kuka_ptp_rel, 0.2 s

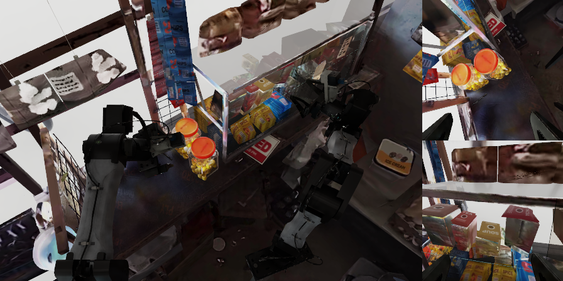R joints -50 98 70 32 -77 4, 388 -440 328, 89 45 2, 45 -89 0, 92. L joints -20 94 105 -71 30 75, 330 25 298, 24 -61 -75, -93 8 -37, 89. Camera -112 41 970, 53 -18 -83, -34 -94 -1

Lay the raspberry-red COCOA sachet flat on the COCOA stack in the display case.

R: PTP_REL {A1 0.00, A2 -0.10, A3 0.12, A4 -0.90, A5 0.00, A6 -0.67}
R: GRIP(92.2)
L: GRIP(89.8)
